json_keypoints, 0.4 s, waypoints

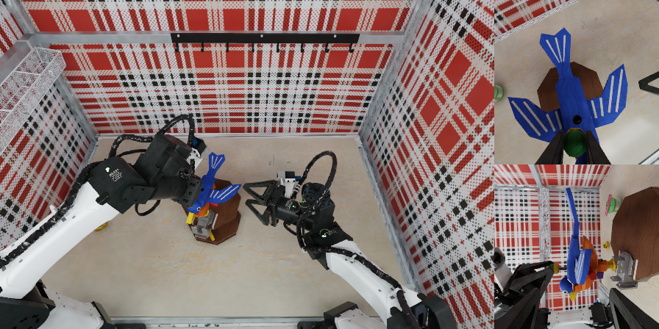R 283 -74 257, 47 88 -9, -3 -9 -100, 68. L 286 59 300, 55 -32 -77, -52 -85 -1, 21. Camera -124 -61 876, 64 -1 -77, -1 -100 1
{"right": {"points": [226.7, -179.8, 267.9, 284.3, -70.5, 300.8, 281.4, -78.1, 213.0]}, "left": {"points": [219.9, 97.4, 392.8, 275.1, 41.3, 300.0, 296.3, 75.9, 300.5]}}

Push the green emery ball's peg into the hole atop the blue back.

{"right": {"points": [226.7, -179.7, 267.8, 284.2, -70.4, 300.8, 281.4, -78.0, 213.1]}, "left": {"points": [220.8, 94.9, 399.3, 288.7, 43.3, 314.3, 298.7, 60.6, 314.1]}}
